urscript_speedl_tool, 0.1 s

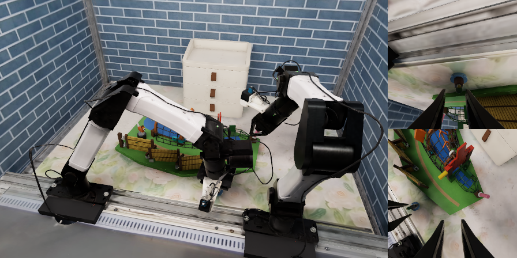R 201 537 680, -36 87 34, 68 0 73, 29. L 78 656 555, 15 95 26, -93 4 38, 37. Camera 704, 0 62 79, 100 0 0

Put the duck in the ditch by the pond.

speedl(in_tool([0.000, 0.000, 0.000, 0.00, 0.00, 0.00]), a=5) # right
rq_move(176) # right
speedl(in_tool([0.001, 0.004, 0.016, -0.01, 0.02, 0.01]), a=5) # left
rq_move(154) # left
